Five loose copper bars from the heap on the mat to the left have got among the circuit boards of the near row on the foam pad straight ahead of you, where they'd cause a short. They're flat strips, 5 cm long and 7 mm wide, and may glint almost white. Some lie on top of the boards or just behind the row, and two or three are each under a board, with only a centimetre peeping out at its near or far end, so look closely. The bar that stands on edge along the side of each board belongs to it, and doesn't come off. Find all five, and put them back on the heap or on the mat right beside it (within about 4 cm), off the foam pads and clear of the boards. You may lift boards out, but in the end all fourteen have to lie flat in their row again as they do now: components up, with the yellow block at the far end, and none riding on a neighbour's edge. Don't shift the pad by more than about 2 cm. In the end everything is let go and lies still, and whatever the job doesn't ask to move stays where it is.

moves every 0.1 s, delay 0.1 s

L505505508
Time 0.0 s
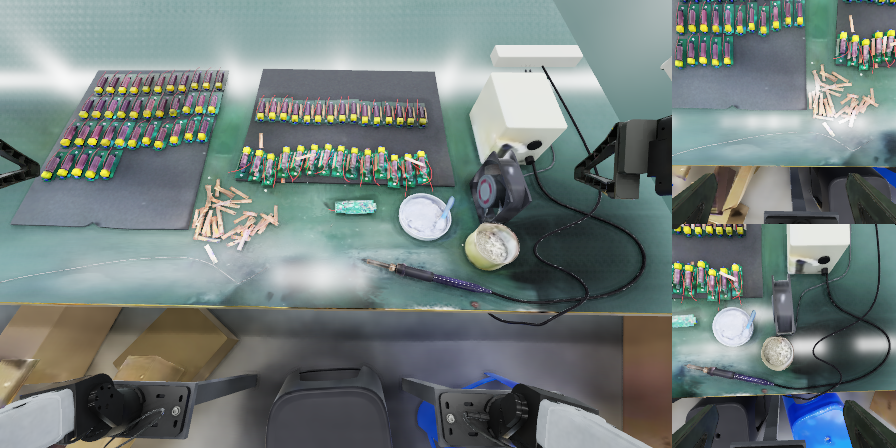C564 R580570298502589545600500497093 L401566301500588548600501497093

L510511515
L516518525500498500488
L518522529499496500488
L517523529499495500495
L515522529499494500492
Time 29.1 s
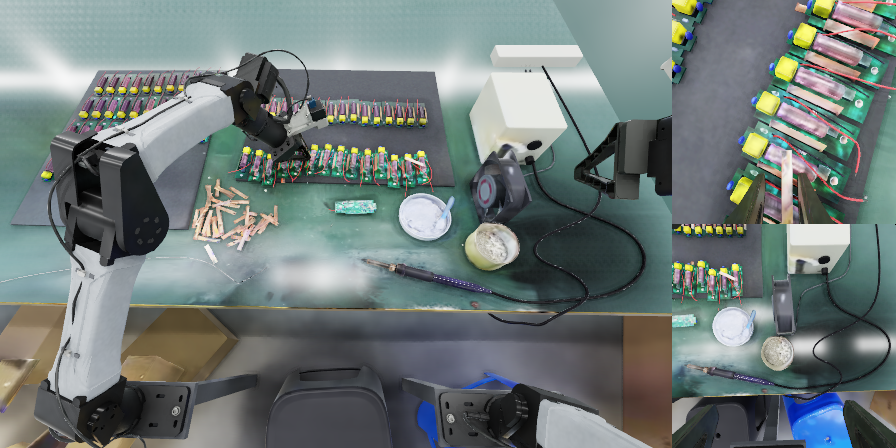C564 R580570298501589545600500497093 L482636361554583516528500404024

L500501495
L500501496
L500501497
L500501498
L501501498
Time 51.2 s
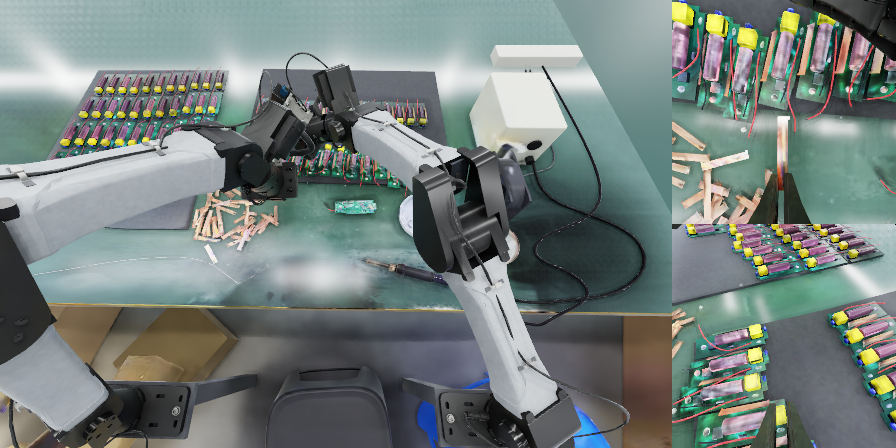C564 R466629367422555530535498594009 L467629335498590543600501503006

R500502499 L499502500
R500502499 L499502500
R500502499 L499502500
R500502499 L499502499
R500503500 L499502500
R500502500 L500502500
R500503500 L500502499
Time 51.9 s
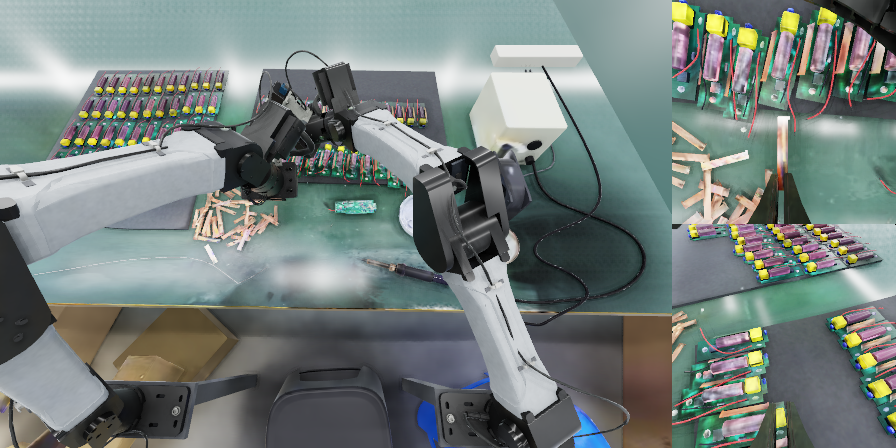C564 R466629367421554530534497594009 L467629335498590543600501503006

R500502500 L500502499
R500503500
R500503500 L500502500
R500503500
R500503500
R500502500
R501502500
R500503500
R500502500
R507496498499501499500 L497499492501500500500
R513489496498501498500 L494499484
R528489493496502495500 L491500478503500500500
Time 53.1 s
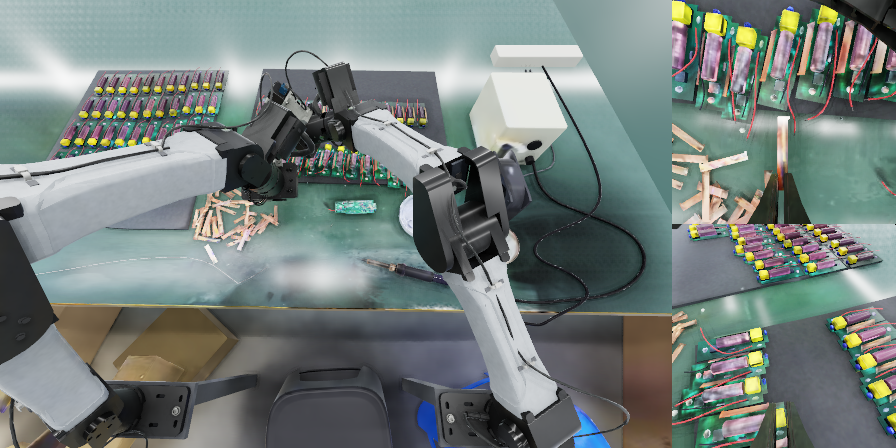C564 R466629367422555529534498594009 L467631334498591542600501503006

R540486491496502492500 L491494476504500500500
R546485493497503491500 L492487479506500499500
R547488493498503491500 L491487482507499500500
R547494492498502489500 L490490482507498500500
R547500490497502488500 L489494481506498501500
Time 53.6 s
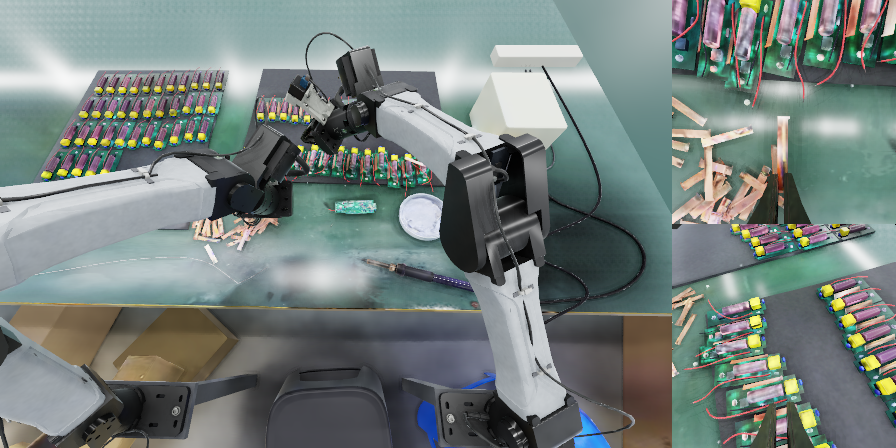C564 R481625363428564527536502593009 L465632327499589545600501501006

R536501494499502490500 L490494485505498501500
R537500494499502490505 L490497487505498500500
R541500491497502489505 L491501487505498500500
R547500489496503488500 L490506484503499501500
R538498494499503490500 L491503487
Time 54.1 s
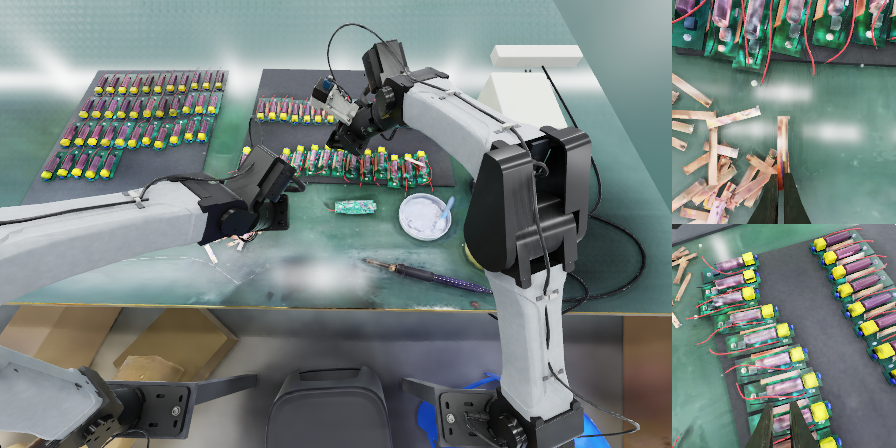C564 R496625360436574523538503593014 L464634322498587549600501501006

R539498494499503490500 L492503491
R541500490497502489500 L494503495503498499500
R547502487496502487500 L494506494503498500500
R539501492498502489500 L494505493
R539500492498502489509 L494503493
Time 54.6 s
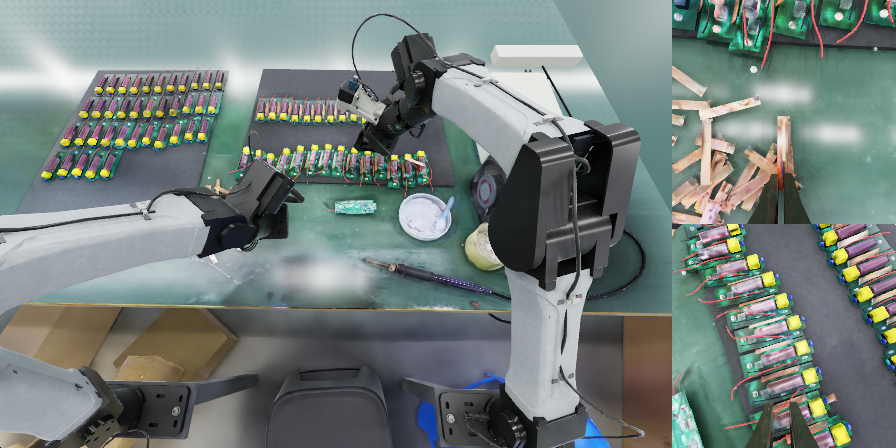C564 R511625357446581521541503591014 L463638320499587550600501501006

R541500489496502488509 L494501495
R547500488496502487500 L493501495
R539498494499502490500 L493501495
R539496495499502490500 L495500496
R539498491497501489500 L496499496
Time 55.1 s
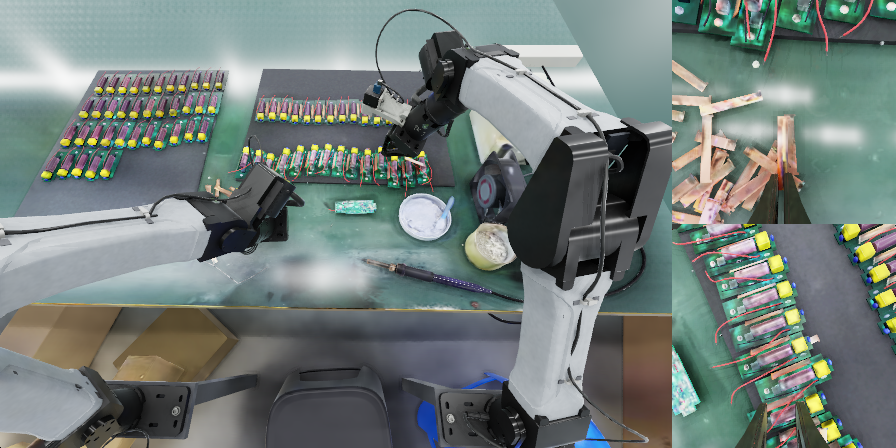C564 R526626355456588518544503590022 L462638319498586551600501502006

R540499492497501489500 L497499497
R537496496499501490500 L498499498
R526494499501501492500
R518498503501500494505
R514501505501500495505
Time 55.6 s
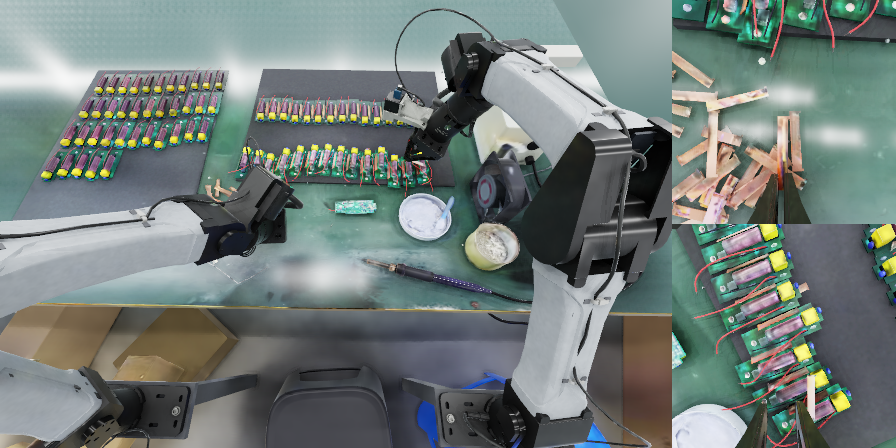C564 R538627352465593514545504589023 L461638319497586551600502503006

R513505507500500496500
R514511505498501496500
R513517503497501496500
R512523501495501496500
R512525501494501496500
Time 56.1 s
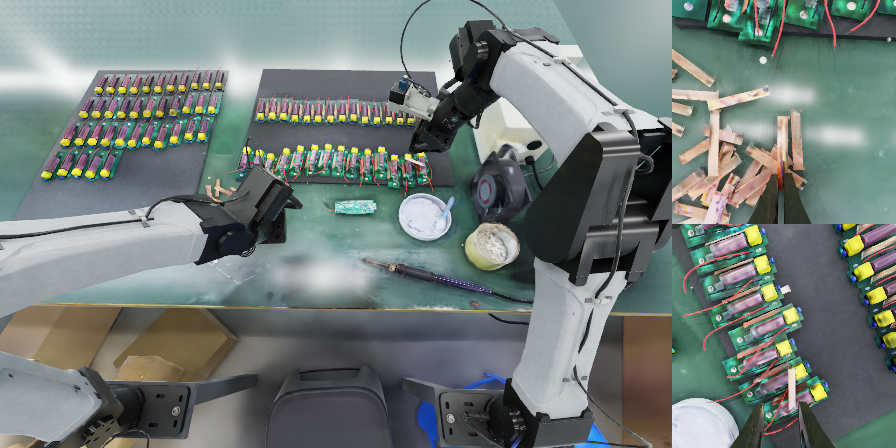C564 R540624355466592518545499589027 L461638319497586551600502503006

R512524502495501496500
R511522501495501496500
R509519499496501497500
R508517498496501497500
R507517497496500497500
